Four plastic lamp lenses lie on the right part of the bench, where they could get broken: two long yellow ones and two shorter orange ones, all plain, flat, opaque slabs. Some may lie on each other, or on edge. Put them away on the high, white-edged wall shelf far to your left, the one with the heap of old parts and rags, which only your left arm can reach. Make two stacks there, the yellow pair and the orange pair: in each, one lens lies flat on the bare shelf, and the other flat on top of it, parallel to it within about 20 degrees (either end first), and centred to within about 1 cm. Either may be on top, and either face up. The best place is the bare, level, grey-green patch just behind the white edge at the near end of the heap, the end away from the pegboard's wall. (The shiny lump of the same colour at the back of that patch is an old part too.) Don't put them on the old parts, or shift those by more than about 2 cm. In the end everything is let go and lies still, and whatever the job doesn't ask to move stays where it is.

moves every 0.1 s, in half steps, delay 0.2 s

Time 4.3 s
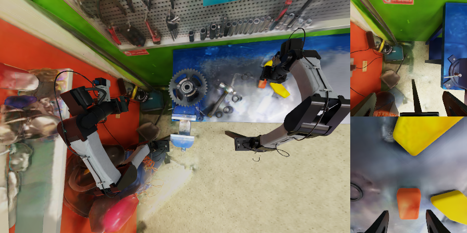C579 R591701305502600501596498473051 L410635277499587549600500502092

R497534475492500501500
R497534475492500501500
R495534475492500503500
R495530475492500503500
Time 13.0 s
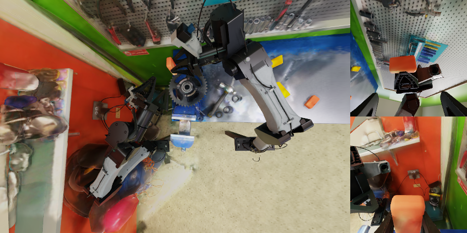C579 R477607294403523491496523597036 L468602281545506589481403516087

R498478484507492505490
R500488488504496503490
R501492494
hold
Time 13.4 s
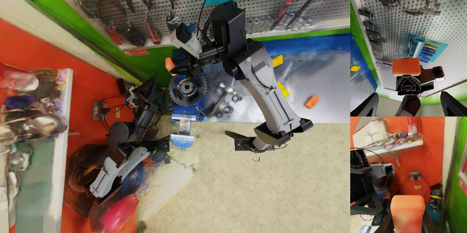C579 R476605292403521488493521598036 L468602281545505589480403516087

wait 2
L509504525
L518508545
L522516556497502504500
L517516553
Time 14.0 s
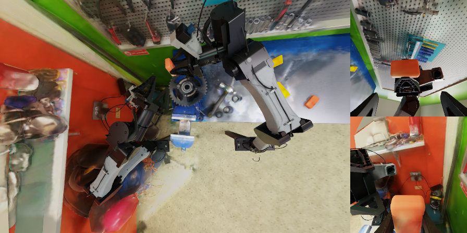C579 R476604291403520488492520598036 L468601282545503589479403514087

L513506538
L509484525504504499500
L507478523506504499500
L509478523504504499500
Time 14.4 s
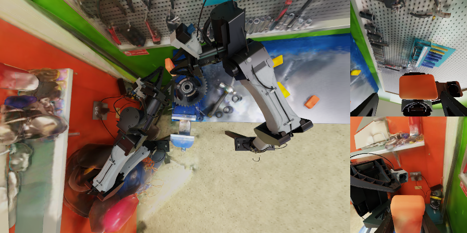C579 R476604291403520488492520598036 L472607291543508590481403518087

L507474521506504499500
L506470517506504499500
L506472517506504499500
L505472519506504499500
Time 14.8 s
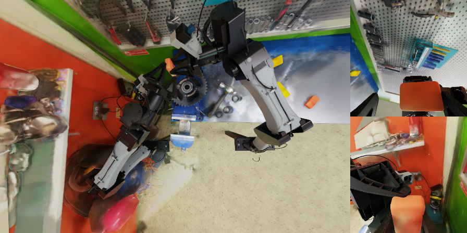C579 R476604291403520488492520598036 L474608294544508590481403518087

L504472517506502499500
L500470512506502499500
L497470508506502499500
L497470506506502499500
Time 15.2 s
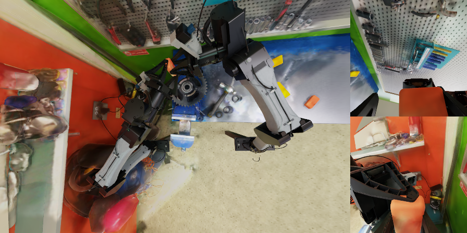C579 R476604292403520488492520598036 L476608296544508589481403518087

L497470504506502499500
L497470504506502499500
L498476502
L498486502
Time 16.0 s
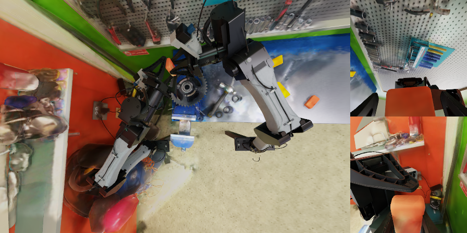C579 R476604292403520488492520598036 L475604297545505589481403515087

L500502502500500500460
L500502500500500500460
L500502500500500500479
L498500500500500500487
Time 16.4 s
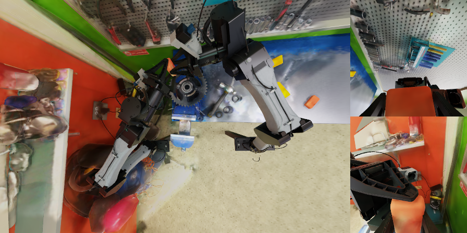C579 R476604292403520488492520598036 L475604297545505589481403516062

L498500500500500500487
L498498500500500500487
R500500498500500500519 L498498500
R500500498500500500519
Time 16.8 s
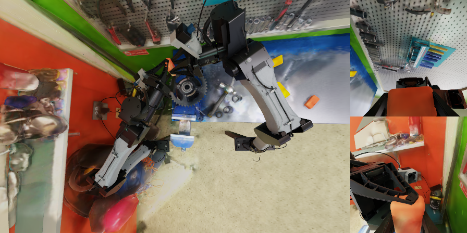C579 R476604292403520488492520598036 L475605297545506589481403516058

R500500498500500500513
hold
hold
hold
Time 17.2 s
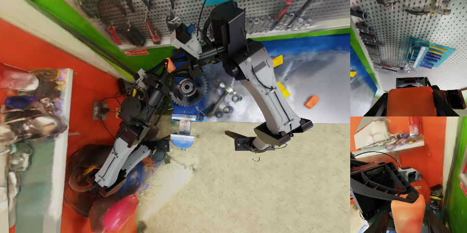C579 R476604292403520488492520598053 L475605297545506589481403516058

R518498501 L486498498502498500490
R534498501498502500500 L472498496502496502490
R559502500496506497500 L449496489503494505490
R582506504495510495500 L434494481503492507490
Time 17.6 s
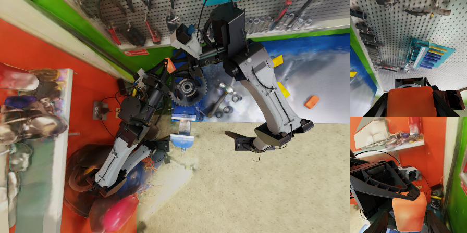C579 R477605291403521488492521597053 L474605298545506589481403516058

R592508507493512495500 L428496478505492509490
R589514502493512495500 L432506478502490512490
R583524498489514494500 L436516481500488516490
R581532497487514494500 L438520483499488518490
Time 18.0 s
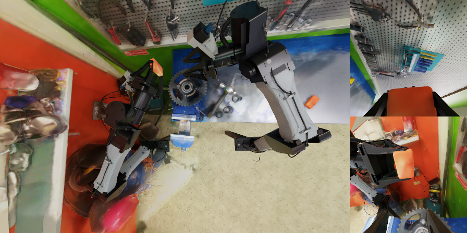C579 R489606291403525494501526597053 L462600295539503592482402510058

R581536497485518492500 L436516483501486520490
R579540499485520490500 L436512481501484520490
R577540499485520490500 L438510481501484522490
R577544501486522488513 L436506479501482522490
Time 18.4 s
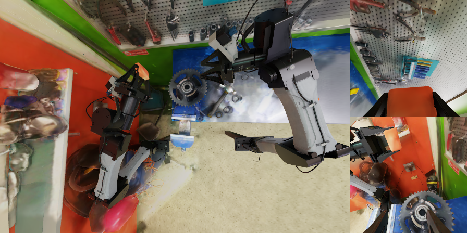C579 R503611290404529502512534593053 L450598292530504595489401507058

R578546503486524488513 L435500475503480523490
R578548505486524486506 L435490471505480523490
R578548505484524486500 L434484466505478523490
R578548505486524486500 L432480464505476525490
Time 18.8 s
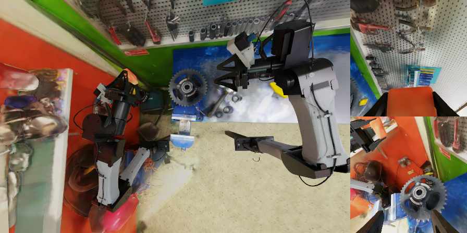C579 R516618287407536510526542587065 L440598288520507598499400507058

R578548505486524486500 L433478462505476525490
R578548503486524486500 L431478460505474525490
R578548503486524486500 L431480460502472527490
R578550503486524486500 L431482460502472527490
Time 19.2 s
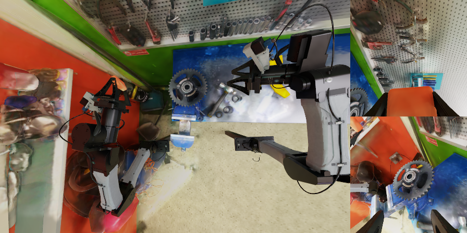C579 R529625286413545519542549577065 L430596282509508599510401507058

R578550503486524486500 L429480460500470528490
R581550501486522486500 L429480460496470528490
R581548501486522486500 L428480466492470529490
R581548501486522484500 L426480469490468531490
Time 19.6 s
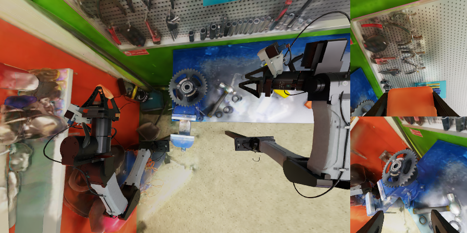C579 R540631285419553525554552566065 L420593275496507600520402508058

R579550499486522484500 L427480476485468532490
R581550497484522484500 L426484481481470532490
R581550497484522486500 L426486481479470531490
R581550497484522486500 L428488480478470529490
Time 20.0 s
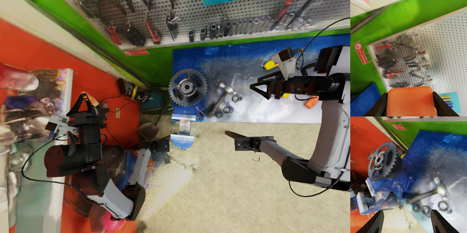C579 R555639284428562531568553550065 L408588268477511597533408519058

R581552497482522485500 L433486472476472529490
R581552495480522485500 L430486468474472527490
R583554496480522487500 L430486464474470527490
R585558496478522487500 L435488462472472526490
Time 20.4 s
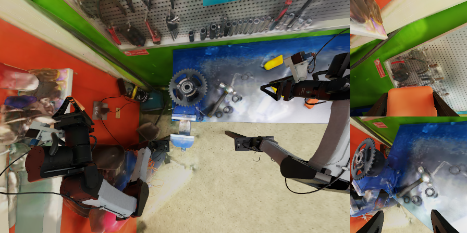C579 R567646283438570535578551536065 L397585263460518590541416536058

R586562494475522488500 L437492459470474524490
R584564494473522488500 L436494455468472524490
R584564492473524488500 L438496453467474522490
R586562492473524488500 L440498451465474519490
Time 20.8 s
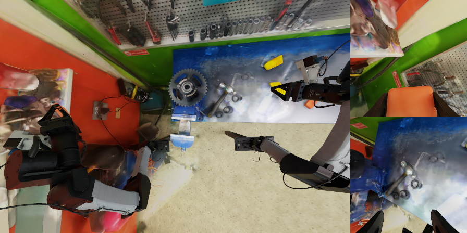C579 R580652281449578536586547520065 L387582256444525579543427553058

R588562494473524490500 L439500449465474519490
R588564494473526490500 L438504451465476517490
R588564492473526490500 L439508449464476515490
R587564488473528490500 L440510451464478513490
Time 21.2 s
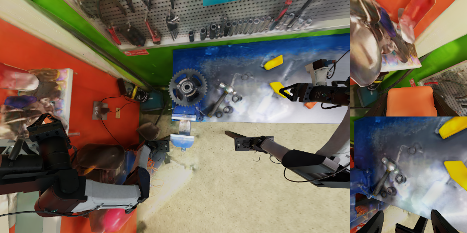C579 R593660280460585533591541504065 L378581248431532565539441571058

R587564488471528490500 L440512453464478511490
R587564486471530492500 L440516451464480509490
R587564486471530492500 L443518445465480505490
R589562486473530492500 L446518442465480505490
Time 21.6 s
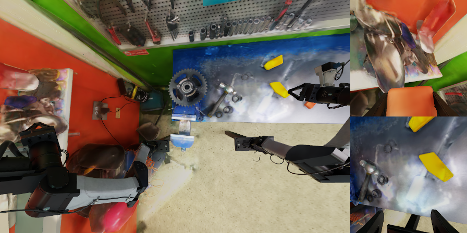C579 R605667279471591529593534489065 L368582241421537549532456584058

R589562486473530490500 L447516446467482503490
R591560487473530490500 L449522446468484499490
R591556485473532488500 L454520443468484499490
R593554487475532488500 L456522443468484498490
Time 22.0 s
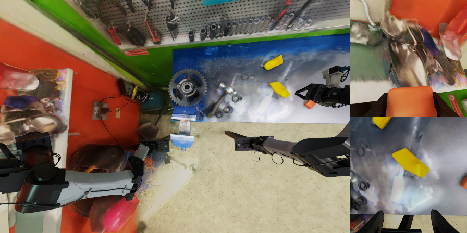C579 R618676277480596522593526472065 L358585232416543533522472593058

R596550489476532486500 L455528447471486494490
R596548489478532487500 L455536447473486492490
R590546489478530487500 L458538452475488490490
R572536490481524489500 L469534463481492491490
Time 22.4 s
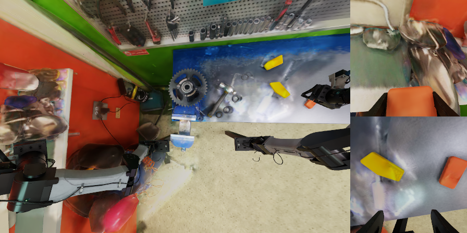C579 R630684275489599513589516457065 L350588223414548519513485598058

R562532493485520492500 L469538473483492490490
R557528494487518492500 L471542480487494490490
R555528494489518494500 L471542480489494490490
R551526495489516494500 L475540480489494490490
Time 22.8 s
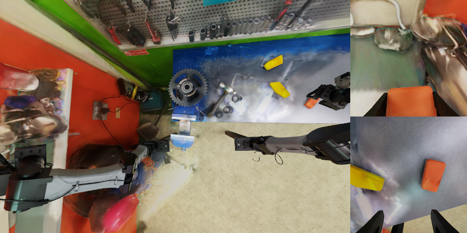C579 R638688274495600506585507448065 L346591218415551512509493599058

R545524496491514495500 L480532483491494491490
R541522498492512497500 L482528485493494493490
R539522497492512497500 L482530487493494493490
R539522495492512497500 L482530487493494491490
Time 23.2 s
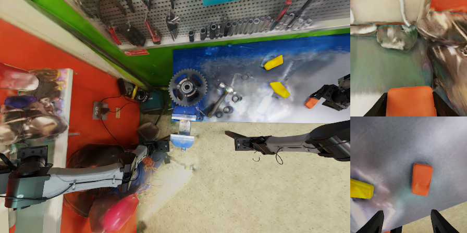C579 R643691273498600502582503443065 L344594216416553509508496600058

R537522497492510497500 L482530485493494491490
R535520497494510497500 L484528486493494493490
R531518498494508497500 L488526488495494493490
R525516497496506499500 L489522490495494495490
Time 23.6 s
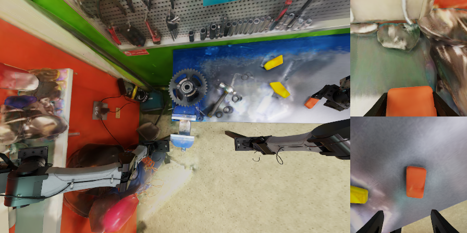C579 R646692273500600499580500441065 L342596215417555508507497600058

R522514499496506499500 L491518491497494495490
R522514501498506502500 L491518491497494495490
R522514501498506502500 L493518491497494495490
R520514501498506502500 L493514491497496495490
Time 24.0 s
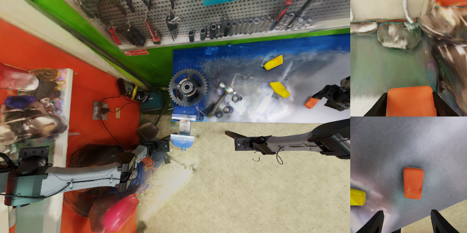C579 R646693273500600499580499440065 L342597215417556507507498600058

R512514498 L497508493
R508506499 L499504496
R506502501 L498504500
L498504500
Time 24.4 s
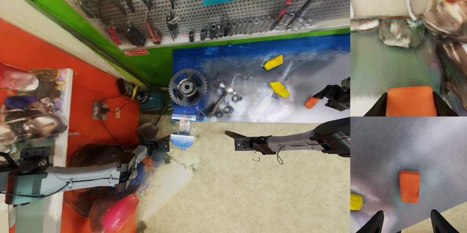C579 R649694273500600498579499438065 L341599214418557505505499600058

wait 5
R500504500 L494502501
R500510498 L490504501
R500516498 L484506500
R498520498 L482504499
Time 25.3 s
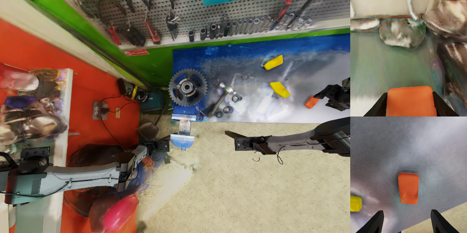C579 R649695273500600498578499438065 L340599213418558504505500600058

R493524495 L484504502
R491528493 L484504502
R487532490495498503500 L483504504
R486534488495498505500 L483504504
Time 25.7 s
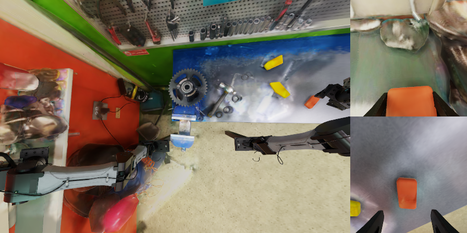C579 R651695274502600500578498437065 L337601213419558503504500600058

R484532488495498505500 L483504504
R486532488495498505500 L483504504
R486532488495498505500 L483504506
R486532488495498505500 L483504508
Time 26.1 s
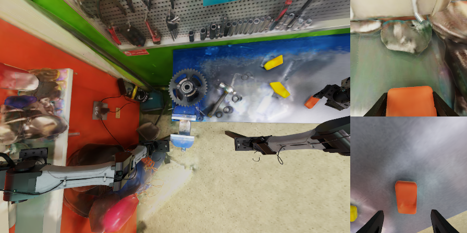C579 R651698274502600500578498437065 L335602212418558502503501600058

R486532488495498505500 L483504508
R486532488495498505500 L487506506
R486534488495498505500 L491508507
R486534488495498505500 L495508507
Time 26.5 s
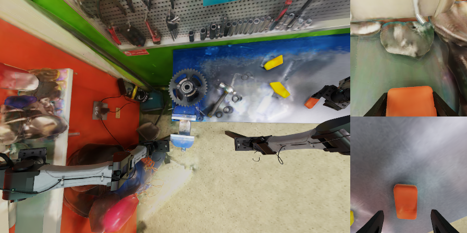C579 R651701274502600499578498437065 L332603211418558501503501600058

R484534488495498505500 L497504510504504503490
R484534488495498505500 L499502508504504503490
R484534488495498505500 L503498508503504505490
R484534488495498505500 L505496507503504505490
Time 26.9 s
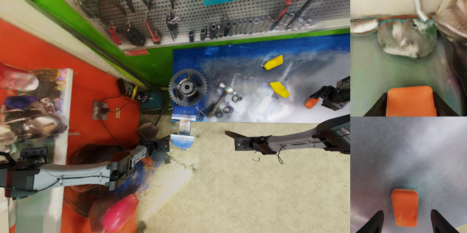C579 R652704274503600499578498437065 L330605211419559501503501600058

R484528488495498505500 L507498507503504505490
R484522488497498506500 L511496508503504507490
R484518488497498506500 L513498508503504507490
R484516488497498506500 L513498508503504507490
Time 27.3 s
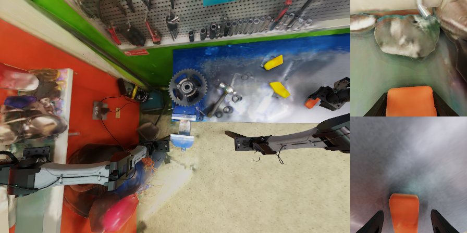C579 R652706274502600499578497437065 L328608211420560501503501600058

R483514490497498506500 L513500508503504507490
R483514490497498506500 L513504508503504505490
R487510492 L511510508
R492506497 L511516508
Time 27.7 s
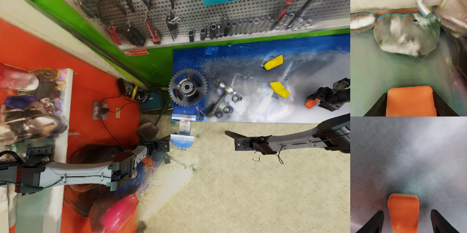C579 R651707273502600498578498437065 L329609211418557501503501600058

R500500500 L500500500500500500490
R500500500 L500500500500500500490
hold
hold
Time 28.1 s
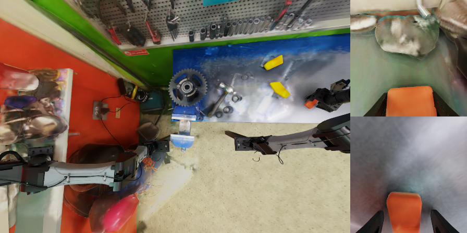C579 R650708272500600497578498437065 L329609211416555502503501600058

hold
R500500500500500500460 L500500502500502500514
R500500500500500500460 L500500502500502500512
R500500500500500500477 L500500502500500500508
R500500500500500500487
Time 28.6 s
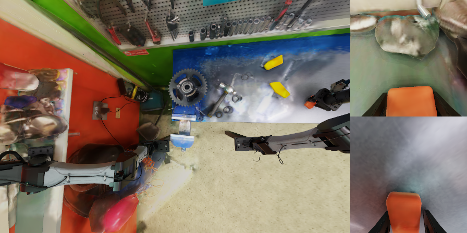C579 R650708272500600497578498438045 L329609211416555502503501600061

R500500500500500500487
R500500500500500500487
R494472497 L513482506502502500500
R487446494502496502490 L525462510
R468406496510490503490 L548432519507504505500
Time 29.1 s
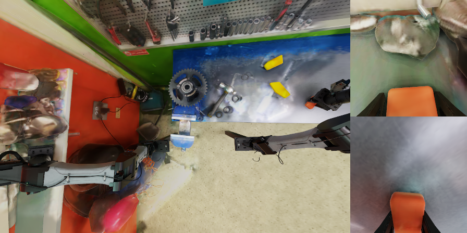C579 R650708272500600497578498438036 L329609211417555502503501600069

R459368504520484501490 L559406525510504514500
R453364522531480498490 L562408535514508518500
R449382531535478499490 L555422536516508518500
R451414531528478500490 L546446531514506512500
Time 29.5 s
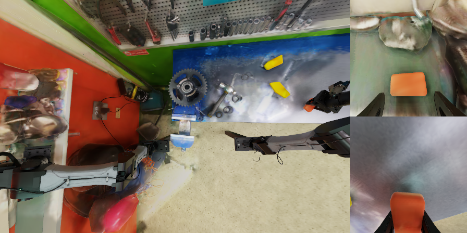C579 R642699268493600495581503441036 L337602213417556504504500600069

R440430528525476506490 L549450537516508512500
R423434528525474508490 L556448544520510513500
R413434526527472510490 L562448547522510513500
R408434525529472512490 L565448552526512514522
